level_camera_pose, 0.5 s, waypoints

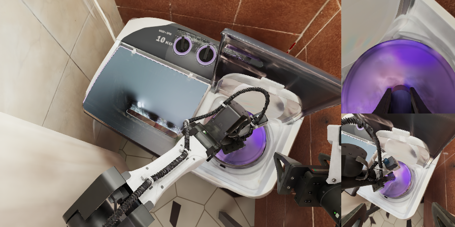R 229 431 40, -9 72 69, 99 14 -2, 90. L 168 644 140, 60 78 20, 34 -2 -94, 25. Camera 1102, -7 95 31, 100 7 0
R557608260491572569599514498090 L542661285560578520534498406025

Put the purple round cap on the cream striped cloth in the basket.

R562605263510566574599502485094 L542668287554582519534500406000
